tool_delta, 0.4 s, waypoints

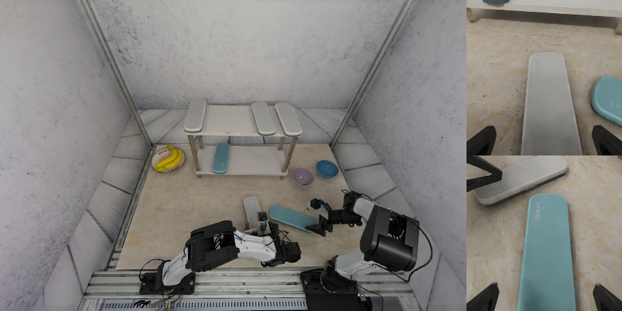R 342 831 363, -70 67 25, 35 2 94, 94. L 111 834 333, -15 50 85, 99 1 17, 93. Camera 900, 0 75 66, 100 -1 0

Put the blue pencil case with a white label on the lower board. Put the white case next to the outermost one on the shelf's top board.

R473503525498500500500 L480509511502500499501
